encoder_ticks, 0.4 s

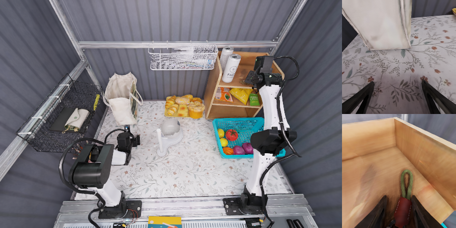R joints -7 129 151 -56 25 16, 566 -445 335, 70 -51 -51, -59 -81 0, 48. L joints -1 100 26 42 -8 1, 396 324 24, 85 14 -52, 10 -99 -10, 90. Camera -59 55 792, 64 -1 -77, -2 -100 -1
1971,3510,3767,1406,2334,2227,48,2035,3190,2342,2527,1956,2062,90

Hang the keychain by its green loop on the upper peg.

1971,3509,3762,1393,2335,2226,30,2035,3190,2342,2527,1956,2062,90
